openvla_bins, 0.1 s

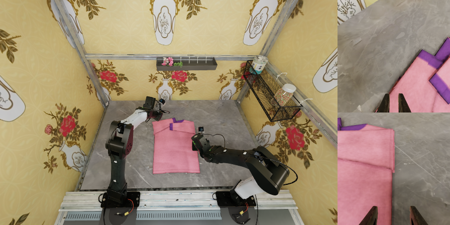R 193 186 917, 1 -16 99, 100 -2 -1, 40. L -63 15 1014, 39 8 92, 78 50 -37, 11. Camera 877, 0 -64 -77

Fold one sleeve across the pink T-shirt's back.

128 128 128 128 128 128 112 136 124 135 130 134 134 31
